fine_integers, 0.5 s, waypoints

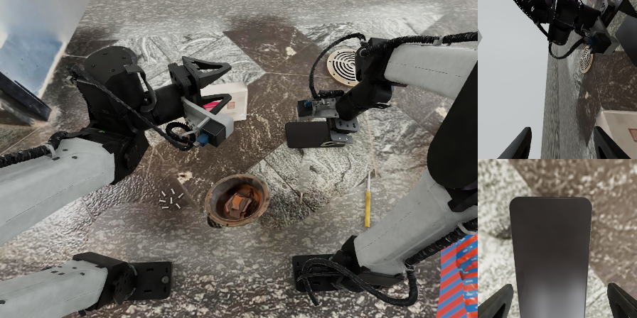R 349 -247 34, 5 26 -96, 100 1 6, 93. L 338 5 224, 47 -87 -13, -23 2 -97, 62. Camera 49 -3 564, 38 -3 -93, -4 -100 2
34915,-24734,3434,-20885,-21169,-3431,9313,33762,477,22445,-7429,20906,-19330,6175

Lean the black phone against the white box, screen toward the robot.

34098,-25052,3297,-20919,-21155,-3043,9374,35465,-1890,24063,-3387,20121,-18177,6070
